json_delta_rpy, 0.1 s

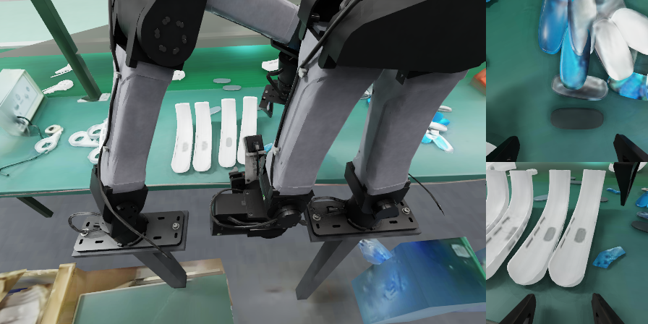R 135 -14 25, 92 15 -37, 15 -99 -3, 56. L 287 -130 49, 23 -9 -97, -41 -91 -1, 88. Camera -203 4 458, 64 -1 -77, -5 -100 -3

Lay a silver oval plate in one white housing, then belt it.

{"right": {"position": {"x": 0.0, "y": 0.4, "z": -0.1}, "rotation": {"roll": 0.1, "pitch": 0.1, "yaw": 0.1}, "grip": 0.60}, "left": {"rotation": {"roll": -0.1, "pitch": 0.1, "yaw": 0.0}, "grip": 0.95}}
